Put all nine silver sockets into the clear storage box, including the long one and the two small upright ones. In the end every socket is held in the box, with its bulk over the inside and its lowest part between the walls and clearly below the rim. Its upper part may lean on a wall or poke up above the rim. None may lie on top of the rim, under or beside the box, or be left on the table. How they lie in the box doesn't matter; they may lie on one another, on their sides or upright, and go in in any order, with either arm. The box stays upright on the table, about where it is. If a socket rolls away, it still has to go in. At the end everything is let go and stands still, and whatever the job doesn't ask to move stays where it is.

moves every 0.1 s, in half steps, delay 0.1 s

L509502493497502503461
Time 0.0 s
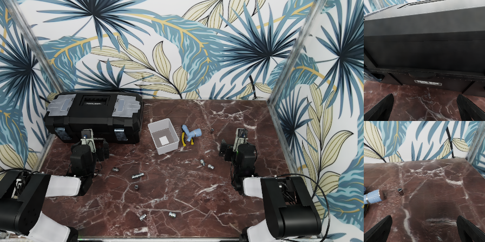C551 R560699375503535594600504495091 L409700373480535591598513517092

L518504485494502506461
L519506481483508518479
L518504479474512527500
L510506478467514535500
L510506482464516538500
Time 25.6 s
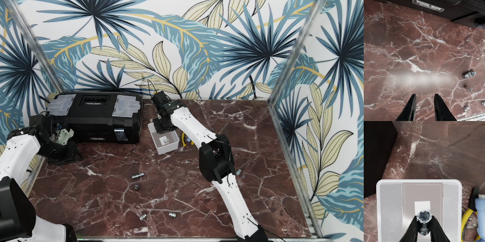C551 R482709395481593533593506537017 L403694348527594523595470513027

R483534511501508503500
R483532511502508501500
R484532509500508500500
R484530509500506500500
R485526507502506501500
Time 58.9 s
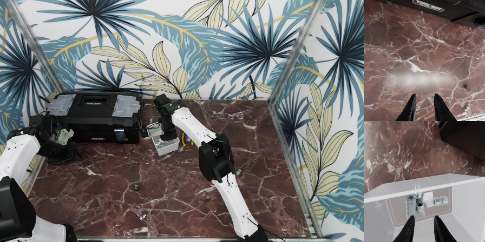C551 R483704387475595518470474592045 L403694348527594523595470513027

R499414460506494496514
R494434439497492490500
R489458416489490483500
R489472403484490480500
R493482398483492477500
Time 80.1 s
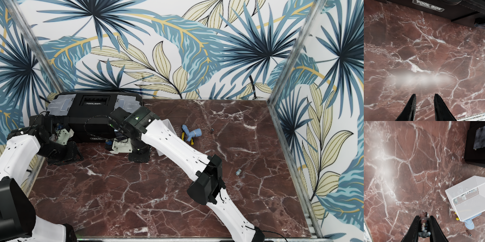C551 R468682346489599511510490599014 L403694348527594523594470513027

R544518575497554508500
R538516573497554509500
R536518572497554509500
R533524571495554509500
R530530574495554509500
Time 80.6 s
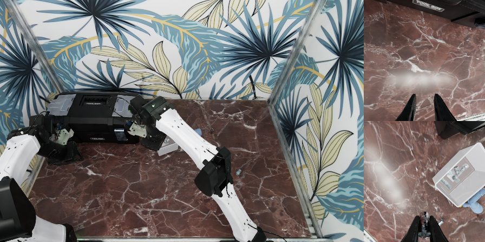C551 R479682361489598515546492588014 L403694348527594523594470513027

R524538578498554512500
R524552576496554511500
R521558575497554514500
R512554580502552518500
R509564579502554518500
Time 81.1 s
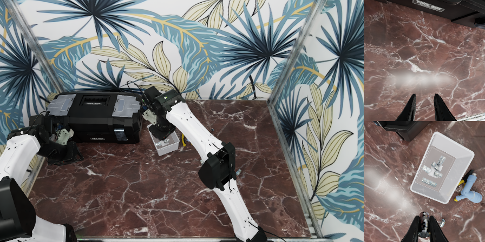C551 R485687372489598519571495570014 L403694348527594523594470513027

R505566578504554518500
R501576564499554515500
R499588552494556513500
R495596539491548507500
R496608524487540502500
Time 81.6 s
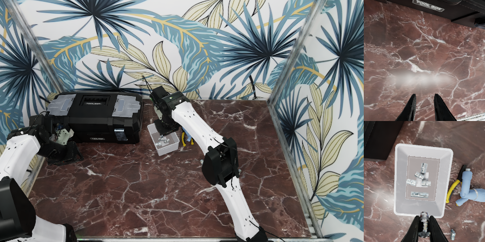C551 R487696382488597523591501542014 L403694348527594523594470513027

R497604514485530499500
R497590514488520498500
R500578513491512497500
R500570513491506497500
R501564511491504495500
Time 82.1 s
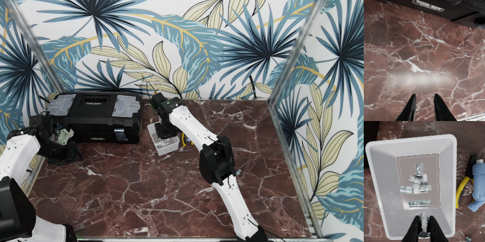C551 R487706382491598519594502533014 L403694348527594523594470513027

R502562511493504495500
R502556511493504495500
R503552510494502498500
R502554511492502497500
R503552510494502498500
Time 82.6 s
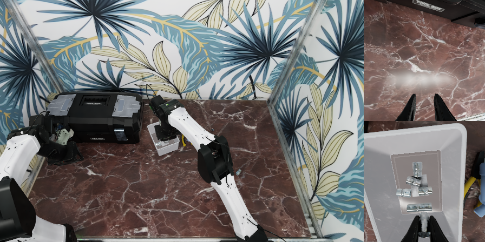C551 R487709383492598517595502533014 L403694348527594523594470513027

R503550510495502496500
R502544507494502498500
R504542508494502498500
R504542508494502498500
R504542508494502498500
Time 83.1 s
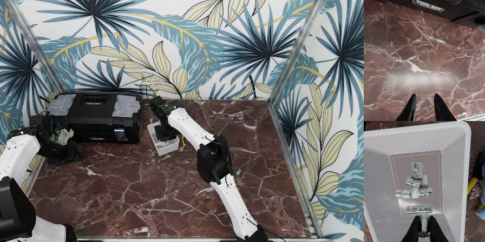C551 R487710383492598517595502533014 L403694348527594523594470513027

R502536507
R500522506
R499502508
R497488508
R496488505
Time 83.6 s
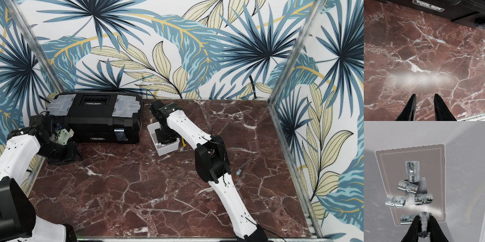C551 R487716383494599514595501532014 L403694348527594523594470513027

R498492499
R499494497
R501494498
R500494500
R500494500
R501494498
R501494498
R501496498
R500496500
R502496501
R502496501
R500496500500500500514
R501496498500500500512
R500496500500500500508
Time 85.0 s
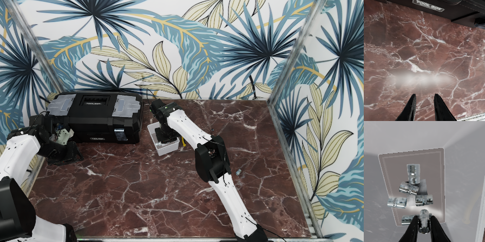C551 R487716384494599515595501532026 L403694348527594523594470513027

R500496500
R501496498
hold
R500482500502500501500
R500466500506500502500
R500438500509498505500
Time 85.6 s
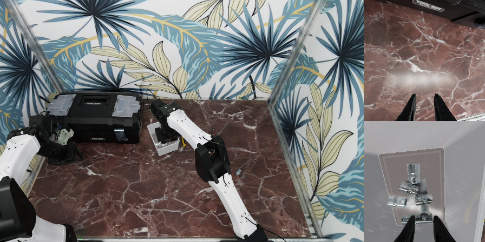C551 R487715383494599515595501532026 L403694348527594523594470513027

R501416503512496508500
R510408495511494506526
R518410489508494503526
R538432477497492497515
R554450466486492491500
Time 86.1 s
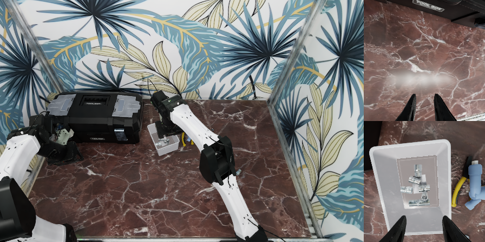C551 R489697382490597520594503533051 L403694348527594523594470513027

R570476457477492486500
R578492451474490485500
R578502445477490486500
R578508440482488490500
R572516445489488494500
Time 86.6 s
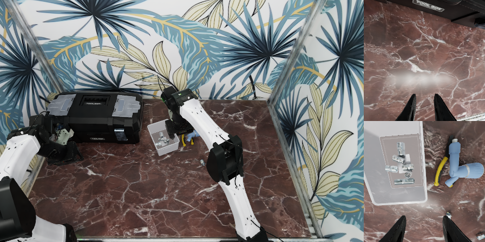C551 R504695374498600507594500535052 L403694348527594523594470513027

R563520458496488499500
R556530473499488502500
R552540478499488502500
R550550477497488501500
R549554475498488499500
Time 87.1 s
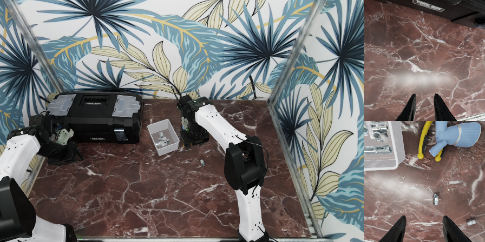C551 R519701364500600501592500538052 L403694348527594523594470513027

R544556477498488499500
R541560478497488501500
R524544491499490502500
R517548495499490502500
R507548498501490503500
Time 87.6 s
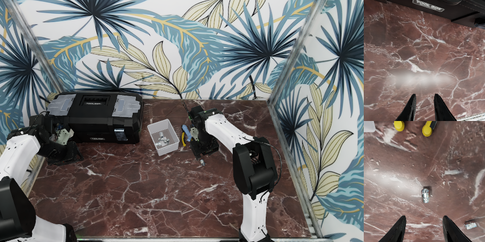C551 R527709361500600499591500541052 L403694348527594523594470513027

R509556493497492501500
R505542491497492501500
R503538497499494502500
R501540498
R502542494
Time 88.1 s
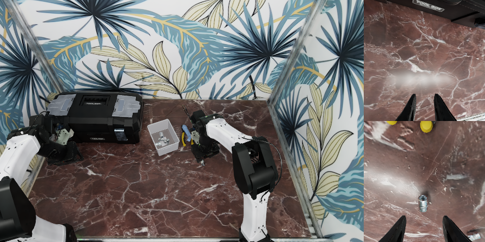C551 R528714360500600500590500543052 L403694348527594523594470513027

R500540494
R501542492496496499500
R501544492494496498500
R501546490492496497500
R504546489492496497500
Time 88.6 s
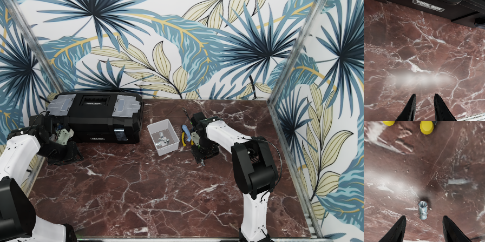C551 R527716361499600503590500543052 L403694348527594523594470513027

R505546487491496497500
R506544483489496496500
R505540485491496497500
R505538485491496497500
R505538485491496497500
